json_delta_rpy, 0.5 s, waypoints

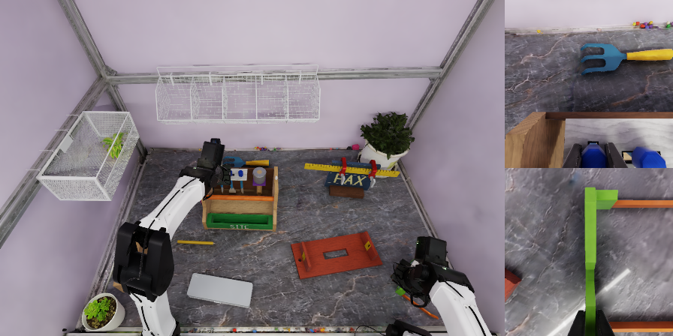R 170 -390 42, 23 -21 -95, -67 -74 0, 7. L 503 191 162, 67 -3 -74, -4 -100 0, 17. Camera -60 60 872, 64 1 -77, 0 -100 -2

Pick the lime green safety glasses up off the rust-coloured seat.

{"right": {"position": {"x": 0.0, "y": -0.1, "z": 0.2}, "grip": 0.00}, "left": {"position": {"x": -0.4, "y": 0.1, "z": 2.5}, "rotation": {"roll": -0.3, "pitch": -0.1, "yaw": -0.5}, "grip": 0.00}}
